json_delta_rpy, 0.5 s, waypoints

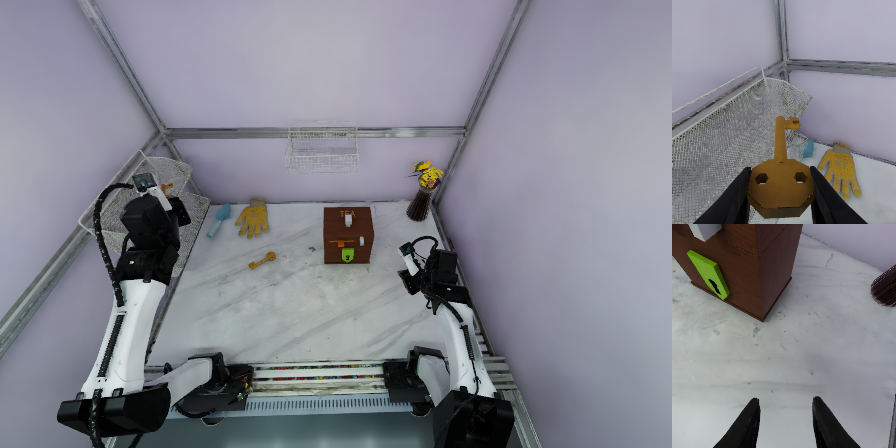R 277 -293 171, 67 23 -70, 45 -88 15, 39. L 359 397 430, 87 46 -19, 45 -89 -9, 42. Camera -109 -49 904, 63 -2 -78, -3 -100 0

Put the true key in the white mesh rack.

{"right": {"position": {"x": 0.1, "y": 0.2, "z": -0.1}, "grip": 0.42}, "left": {"position": {"x": 48.5, "y": 92.2, "z": -19.4}, "rotation": {"roll": -11.8, "pitch": 11.9, "yaw": -3.3}, "grip": 0.40}}
